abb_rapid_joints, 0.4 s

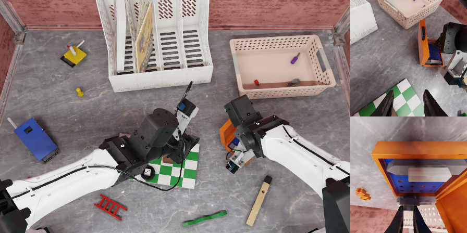R joints 25 95 54 -36 26 -116, 320 -236 50, 37 -32 -87, 66 75 0, 14. L joints -47 93 56 -4 3 -12, 290 -33 124, 46 -59 -67, -66 -73 19, 43. Camera 12 -6 847, 42 1 -91, 2 -100 -1
T_ROB_R: MoveAbsJ [25.4,95.4,54.5,-36.2,26.3,-116.2], vmax, fine, tool0;
T_ROB_R: g_MoveTo 13.5;
T_ROB_L: MoveAbsJ [-46.6,92.9,55.8,-4.2,2.7,-12.1], vmax, fine, tool0;
T_ROB_L: g_MoveTo 42.9;

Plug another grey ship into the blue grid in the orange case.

T_ROB_R: MoveAbsJ [25.2,96.1,54.6,-36.2,25.8,-116.6], vmax, fine, tool0;
T_ROB_R: g_MoveTo 0.0;
T_ROB_L: g_MoveTo 44.7;
